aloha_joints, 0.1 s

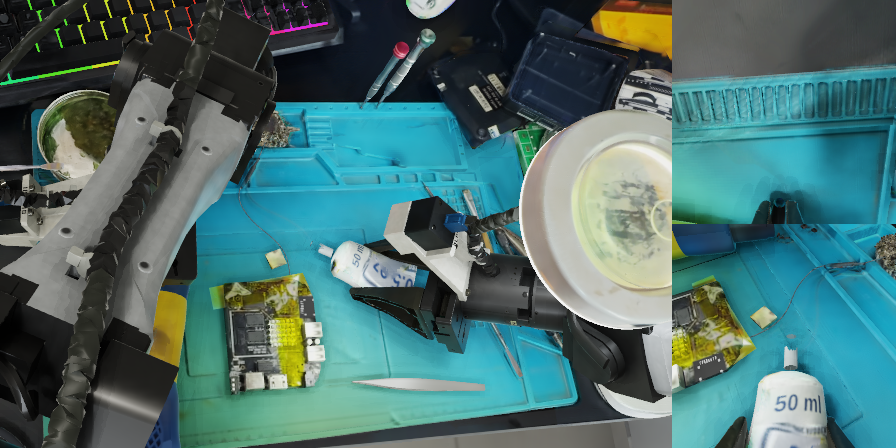R joints 19 116 49 20 -38 -32, 371 -69 13, 31 76 -57, 92 -39 -1, 40. L joints -26 131 103 -66 -5 -114, 387 137 21, -2 10 -99, 100 -3 -2, 10. Camera 151 200 707, 34 -31 -89, -10 -95 29
[-0.454, 2.289, 1.805, -1.147, -0.086, -1.998, 0.11, 0.339, 2.020, 0.856, 0.358, -0.657, -0.550, 0.43]

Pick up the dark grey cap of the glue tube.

[-0.440, 2.279, 1.788, -1.137, -0.094, -1.987, 0.04, 0.339, 2.020, 0.856, 0.358, -0.657, -0.550, 0.37]
